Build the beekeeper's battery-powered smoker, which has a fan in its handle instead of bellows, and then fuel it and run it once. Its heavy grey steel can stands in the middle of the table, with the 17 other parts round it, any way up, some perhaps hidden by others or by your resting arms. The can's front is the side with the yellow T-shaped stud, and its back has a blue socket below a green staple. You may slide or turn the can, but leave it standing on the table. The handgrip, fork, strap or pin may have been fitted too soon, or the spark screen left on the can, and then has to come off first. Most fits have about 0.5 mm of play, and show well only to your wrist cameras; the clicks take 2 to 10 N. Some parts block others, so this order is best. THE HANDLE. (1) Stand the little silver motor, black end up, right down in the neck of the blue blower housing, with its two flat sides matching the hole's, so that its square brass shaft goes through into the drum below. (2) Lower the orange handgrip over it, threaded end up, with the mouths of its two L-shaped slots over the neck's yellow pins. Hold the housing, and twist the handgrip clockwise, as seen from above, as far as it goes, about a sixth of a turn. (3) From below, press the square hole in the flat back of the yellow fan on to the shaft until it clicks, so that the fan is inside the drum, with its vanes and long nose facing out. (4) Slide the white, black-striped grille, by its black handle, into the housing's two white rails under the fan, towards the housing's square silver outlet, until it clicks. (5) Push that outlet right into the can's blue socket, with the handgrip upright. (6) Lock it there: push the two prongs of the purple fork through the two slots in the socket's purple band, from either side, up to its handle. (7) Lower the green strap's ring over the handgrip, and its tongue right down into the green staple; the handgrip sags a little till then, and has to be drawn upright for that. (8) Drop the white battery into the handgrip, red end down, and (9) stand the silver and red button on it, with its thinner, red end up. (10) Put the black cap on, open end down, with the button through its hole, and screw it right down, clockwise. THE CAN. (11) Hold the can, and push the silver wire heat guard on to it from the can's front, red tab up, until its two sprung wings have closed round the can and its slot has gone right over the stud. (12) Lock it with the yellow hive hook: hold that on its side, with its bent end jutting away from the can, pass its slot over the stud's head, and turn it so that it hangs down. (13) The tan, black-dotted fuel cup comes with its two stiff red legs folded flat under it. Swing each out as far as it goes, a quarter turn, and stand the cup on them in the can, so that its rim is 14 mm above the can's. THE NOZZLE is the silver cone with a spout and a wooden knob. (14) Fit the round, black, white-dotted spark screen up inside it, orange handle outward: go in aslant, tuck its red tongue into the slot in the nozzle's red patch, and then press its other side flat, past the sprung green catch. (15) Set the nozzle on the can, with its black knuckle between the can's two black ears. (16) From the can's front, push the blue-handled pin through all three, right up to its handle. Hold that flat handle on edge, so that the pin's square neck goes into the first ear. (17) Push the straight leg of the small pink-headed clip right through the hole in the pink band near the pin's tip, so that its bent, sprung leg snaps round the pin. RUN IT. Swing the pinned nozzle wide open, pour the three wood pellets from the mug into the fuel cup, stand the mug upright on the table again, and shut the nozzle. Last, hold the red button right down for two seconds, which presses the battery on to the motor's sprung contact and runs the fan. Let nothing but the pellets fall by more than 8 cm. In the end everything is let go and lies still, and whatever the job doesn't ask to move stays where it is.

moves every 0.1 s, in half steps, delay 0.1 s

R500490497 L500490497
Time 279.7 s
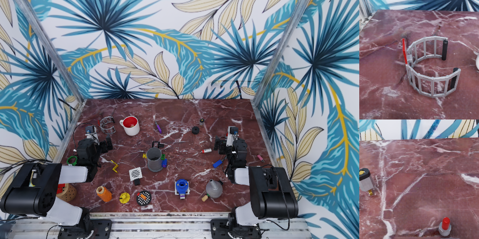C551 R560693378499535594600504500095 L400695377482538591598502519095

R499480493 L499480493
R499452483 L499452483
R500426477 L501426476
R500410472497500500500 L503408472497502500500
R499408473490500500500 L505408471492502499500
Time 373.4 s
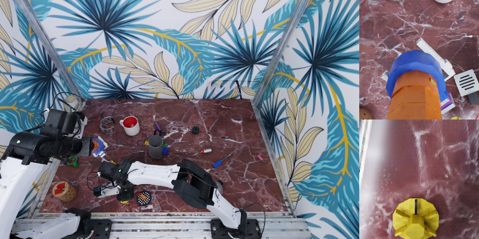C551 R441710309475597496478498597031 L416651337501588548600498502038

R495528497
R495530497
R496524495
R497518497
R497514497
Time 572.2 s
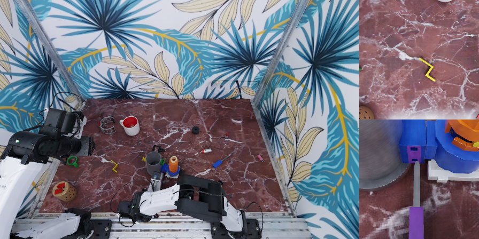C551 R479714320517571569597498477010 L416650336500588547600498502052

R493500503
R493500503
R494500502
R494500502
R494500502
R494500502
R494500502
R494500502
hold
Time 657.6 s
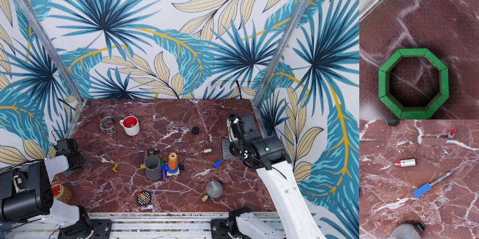C551 R548651337499585553600496508052 L371716347465588531566500575015

R478490518560450459506 L560406511501508479490
R476484524566446457500 L602412502497512464490
R474478529569446455500 L637424492492516452490
R470474530572444455500 L660432481487518443490
R466470528572444455500 L664432478487518439490
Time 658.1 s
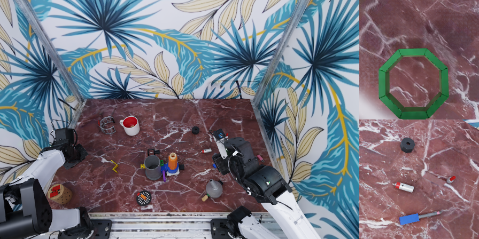C551 R543654336493567574589470535063 L382702349478591535571490570015

R463468525573442456500 L666428476485516437490
R458466524574440455500 L668426475485516437490
R451466519573436456500 L668422475487516436490
R449462516573434456500 L668420475487514436490
R444458510574430458500 L666418476487514436490
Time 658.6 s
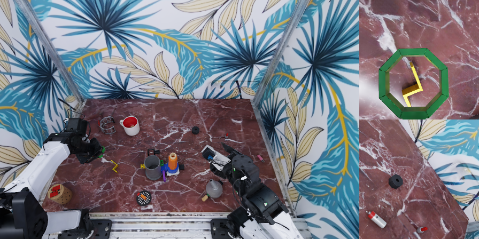C551 R537655339475536590556430544063 L415688348520594528573467560015

R438460503576426457500 L667414481487516436490
R435462496574426458500 L668416482486516434490
R433462490573424459500 L667416483484516436490
R435462486569426462500 L667416483484516436490
R442470485565430463500 L666410489486516434490
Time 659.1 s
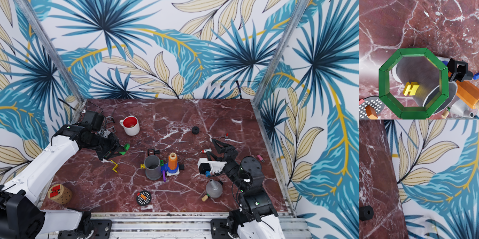C551 R531653341451516586524408531063 L443676345552584518566448554015

R445476483561436464500 L667404493487518433490
R450480479559440468500 L667402496490518434490
R457482478553448473500 L658402498491518435490
R465488482547454475500 L651400499492516437490
R470492485538464480500 L632404501495514443490
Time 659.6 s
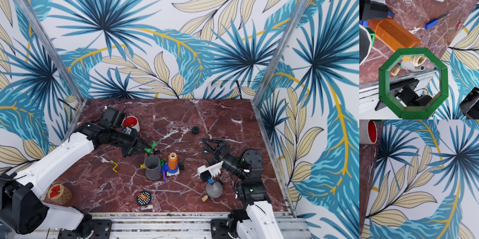C551 R522651341424504565496400502063 L475664342580559502550431553015

R471492490531472485500 L621406503497514448490
R475486495525482490500 L602412502499514454490
R476482499519490495500 L591418501500512459490
R482482499514494499500 L576424498501512463490
R488482504512498498500 L569430496501512466490
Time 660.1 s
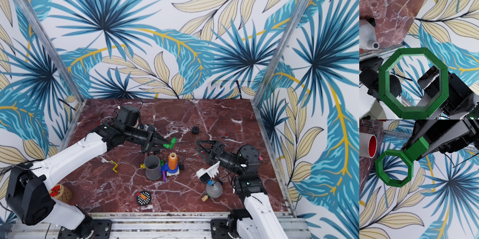C551 R517652340416504554489401490063 L493656342592539495535423554015

R497482505510500500500 L559436496502510470490
R499484506507502499500 L552442494503510475490
R501482504507502499500 L541446493504510479490
R500482503506502501500 L533450494503508482490
R500484503506502501500 L526456494504508486490
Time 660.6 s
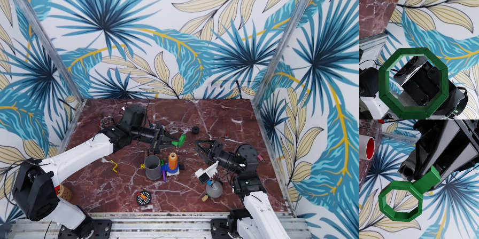C551 R516652340415503553489401487063 L501651342595529492528421555015

R500486503 L521460494506508488490
R501488504 L519462492507508489490
R501488502 L517466492505508491490
R501486502 L515466490505506491490
R501486502 L515468490505506491490
R500488503 L515468490505506491490
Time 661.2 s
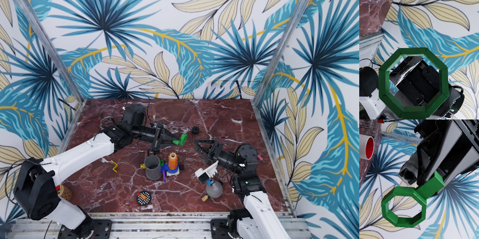C551 R516652340415503553488401487063 L502650343596527492527421554015

R500488503 L515468490505508491490
R500488503 L515470490504508492490
R503488503 L515470490504508492490
R501488502 L515470490504506492490
R501488502 L515470490504506492490
R501488502 L515470490504506492490
R501488502 L515470490505506491490
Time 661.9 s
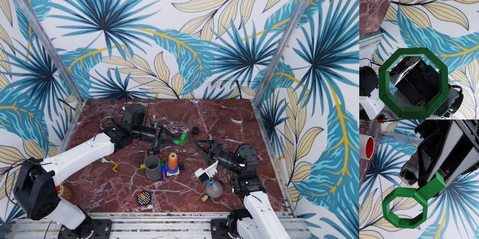C551 R516652340415503553488401487063 L502650343596527492526421555015

R501488502 L515470490505506491490
R501488502 L512472493505506493490
R501490504 L509476495505506493490
R501490504 L509476495503506495490
R501492502 L508480494503506495490
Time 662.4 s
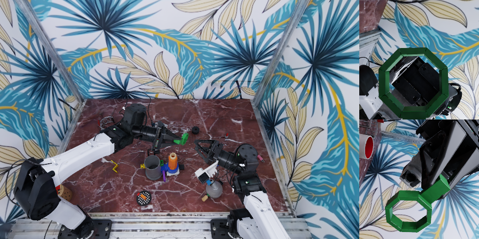C551 R516651340415503553488402487063 L503649342596525492526420554015

R501490502 L508482494503504495490
R501492502 L508484494503504495490
R501494502 L508484494502504496490
R501494502 L508484494502504496490
R501494502 L508484494502504496490
R501494502 L508484494502504496490
R501494502 L508484494502504496490
R501494502 L508484494502504496490
R501494502 L506484495502504496490
R501494502 L505486496
R501494502 L503492500
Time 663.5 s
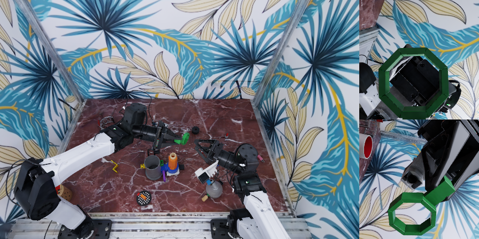C551 R516651340415503553489402486063 L503647342597524490525419553015

R501494502 L503496500
R501494502 L503496500
hold
hold
hold
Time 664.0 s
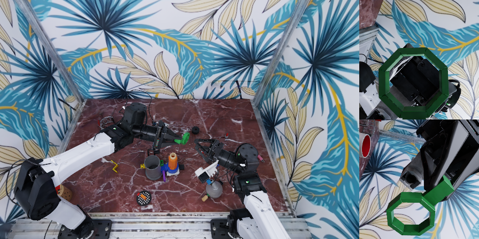C551 R516650341415502553489402485063 L504647342597524490525419553015

hold
hold
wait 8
R501504504
R505506509497500500500
R505506509
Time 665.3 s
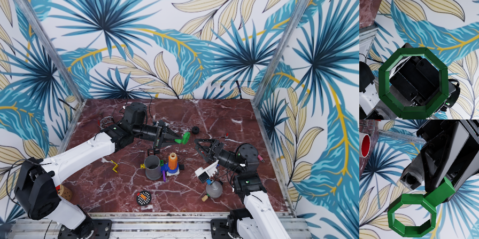C551 R516650341415502553489402485063 L504646342597523490525419552015

R503506507
hold
hold
hold
hold
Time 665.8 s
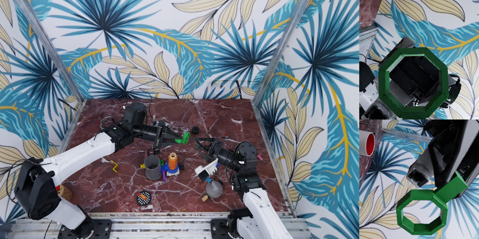C551 R516652343416504554488401488063 L504646342597523490525419552015

hold
R499498496
hold
R490500503
R482500509
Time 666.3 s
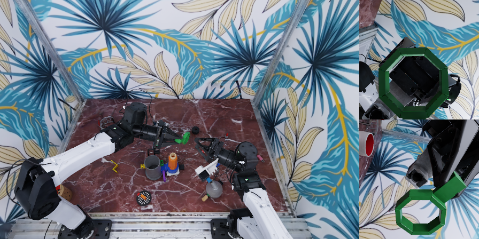C551 R516651343416503554488401488063 L504646342597523490525419552015

R476500515
R474500519
R484502518
R485502517
R487496513
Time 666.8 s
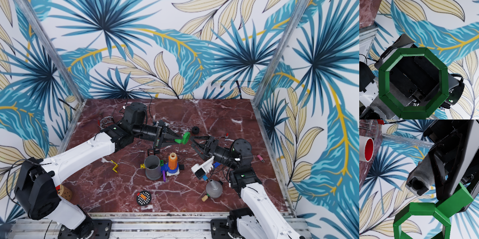C551 R512652345414504552488401488063 L504646342597523490525419552015

R483496514
R484500515
R484502515
R484500515
R487498513
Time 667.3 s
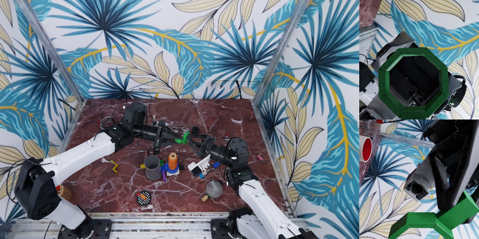C551 R509652346415504552488402487063 L504646342597523490525419552015

R493498511
R498500507
R498500504
R498502504
R498502504
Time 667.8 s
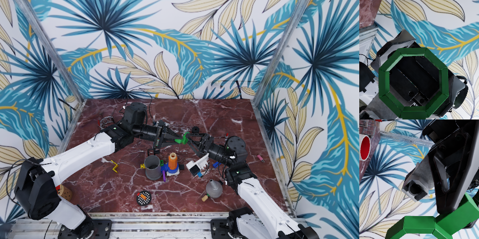C551 R508651347415503553488402487063 L504646342597523490525419552015

R497502503
R498502504
R497502503
R497502503
R497502503
R497502503
R497502503
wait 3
R494500502
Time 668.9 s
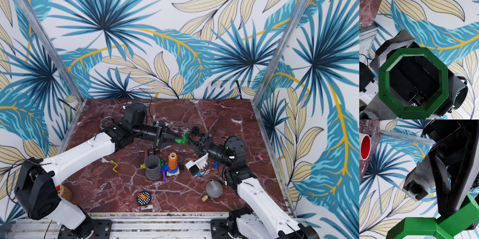C551 R508652348416504553488402488063 L504646342597523490525419552015

R488500504
R488500504
R495498504
R500496503
R501496502
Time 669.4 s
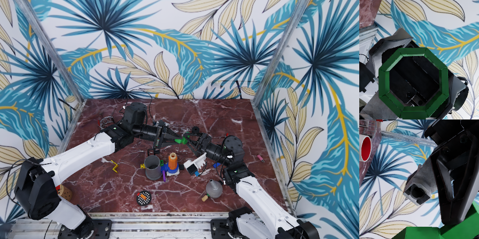C551 R506652348415504553488401488063 L504646342597523490525419552015

hold
hold
R500498500501500502470
R500500500501500502470
R500500500501500502484
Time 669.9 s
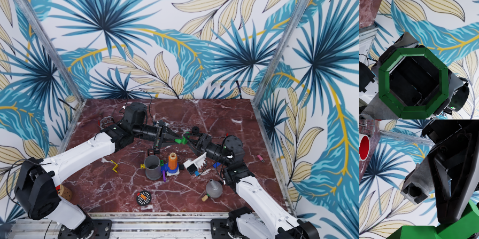C551 R506651349416503553488402487049 L504646342597523490525419553015

R502502499500500500488
R502502499500500500488
R502502499498500501488
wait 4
L500500500502500499514
L500500500502500499509
L499500498500500500506
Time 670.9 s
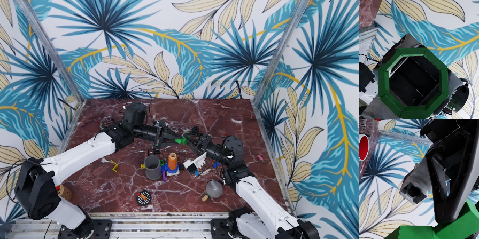C551 R506651349416503553489401488047 L504646342597523490525418552021

R499504498
R499506498
R499506498
R502506499
R502508499
R502508499
R499508498
R499508498
R499508498
R500508497
R502508499
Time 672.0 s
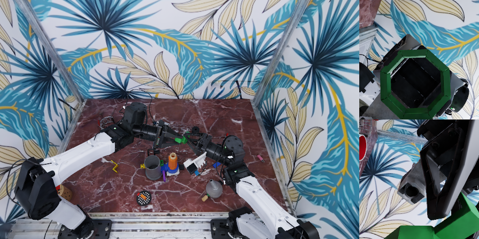C551 R506651349416502553490401487047 L504646342597523490525418552024

R502508499
R499508498
R499508498
R499508498
R502508499
R502508499
R502508499 L491498502
R499508498 L483496501
R499508498 L464492503503500500500
R499508498 L450488502506502501500
R500508500 L437496505517506502500
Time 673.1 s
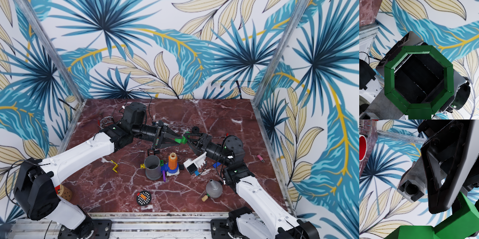C551 R506651349415502553490401487047 L503646341597523489526419553024

R500508500 L437506505527510501500
R500508500 L446526500542518504500
R500508500 L455538498555526504500
R500508500 L461546496566530506500
R502508499 L463548496573534505500
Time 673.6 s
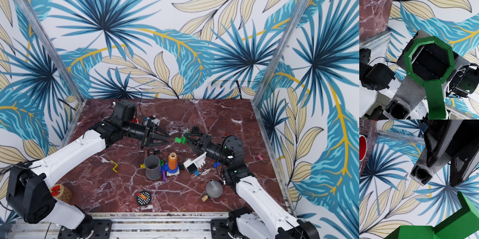C551 R506651349415502553490401487047 L492648342595527487530411533024

R499510498496500495490 L466550499578534504500
R497514497492502491490 L467554504581536504500
R493520498485504481490 L467554506583536505500
R490520498479506474490 L465558508586536505500
R486518496471510464490 L465560511589538505500
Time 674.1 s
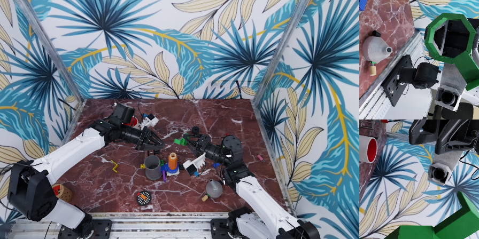C551 R506654348416507554486401492047 L486656340592536482534407489024

R488528494461514455490 L460566511590538507500
R490548490450518445490 L459576510588536511500
R494566492443520436490 L458580508587534512500
R498584488435522429490 L461576509583534510500
R503588485431524424490 L460564511582532509500
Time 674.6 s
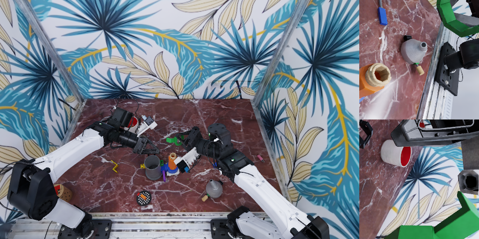C551 R499655348426542553461409516047 L480667340586547484526430433024

R508582478432524426490 L464552513578530507500
R514576473432526426490 L467542514575528506500
R520570468436524431490 L470532514571524505500
R524564466440522433490 L473528514565522504500
R525554461445520439490 L474526516557518503500
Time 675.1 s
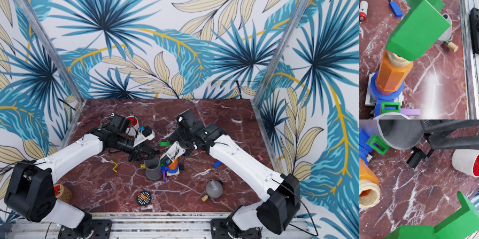C551 R494666349457583535434444550047 L474677340583555489512464408024

R524544460449518443490 L477526516552516504500
R525536461455516451490 L480522516544514503500
R525530461459514456490 L481518515538512503500
R525526461463510461490 L484512515531508503500
R522522464467508465490 L486510511524504504500
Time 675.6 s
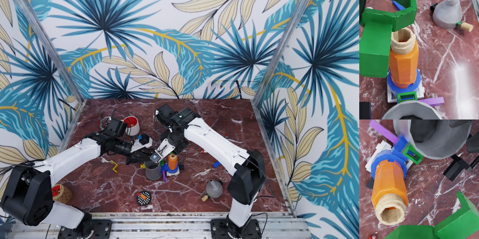C551 R492673348484597516429477567047 L472681341581558495502488401024

R524522466473506473490 L488506510515502503500
R522522467477504478490 L490504510511500501500
R522520470482502484490 L490504510507498502500
R515520475487500487490 L489504509
R514516479490498490490 L489504509
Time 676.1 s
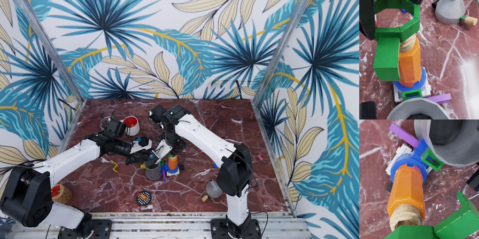C551 R493677346495600507430492571047 L471681341581558497499496400024

R514518479490498490490 L491504508
R514514479490498490490 L491504508
R514512479491498492490 L491504508
R512510480491498492490 L491504508
R512510480491498492490 L489504506
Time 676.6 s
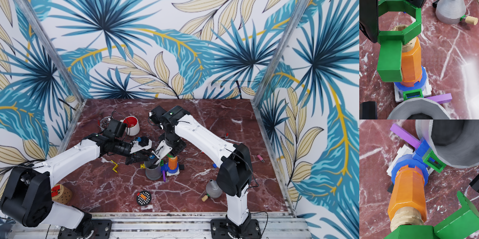C551 R494678345496600506430493571047 L471681341581558497499496400024

R512508480491498492490 L491504505
R512506480491498492490 L494502505
R512508480491498492490 L497502503
R512508480491498492490 L497502503
R512508480491498492490 L497500503
R514508479491498492490 L497502503
R514508479491498492490 L497502503
R513506481491498492490 L497502503
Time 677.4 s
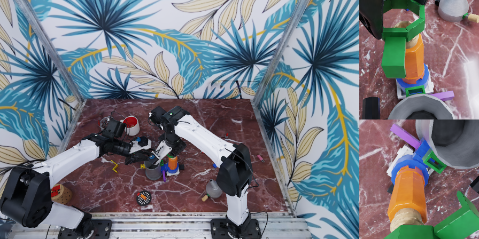C551 R493679345496600506430493571047 L471682342581559498500497400024

R513506481491498492490 L497502503
R513504481491498492490 L497502503
R512504483492498493490
R512504483492498493490
R510504484492498493490
R510504484492498493490
R510504484492498493490
R510504484492498493490
R510504484492498493490
